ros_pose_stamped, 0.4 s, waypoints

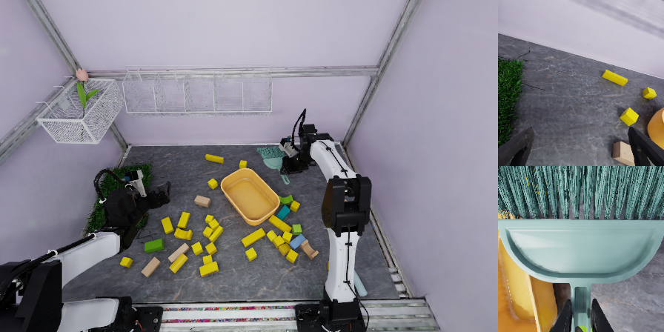R 490 -212 96, 21 42 -88, 39 -86 -32, 19. L 396 274 135, 92 -13 -36, -2 -95 31, 92. Camera -53 -63 790, 64 -1 -77, -2 -100 -1
right_pose: {position: {x: 0.4903, y: -0.2124, z: 0.0957}, orientation: {x: -0.954, y: -0.173, z: -0.146, w: 0.196}}
right_gripper: {position: 0.0190}
left_pose: {position: {x: 0.3962, y: 0.2740, z: 0.1348}, orientation: {x: 0.819, y: 0.082, z: 0.551, w: 0.137}}
left_gripper: {position: 0.0918}

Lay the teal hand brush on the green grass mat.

right_pose: {position: {x: 0.4537, y: -0.1071, z: 0.1632}, orientation: {x: -0.863, y: -0.070, z: -0.192, w: 0.461}}
right_gripper: {position: 0.0000}
left_pose: {position: {x: 0.3824, y: 0.1835, z: 0.1609}, orientation: {x: 0.805, y: 0.058, z: 0.438, w: 0.396}}
left_gripper: {position: 0.0878}
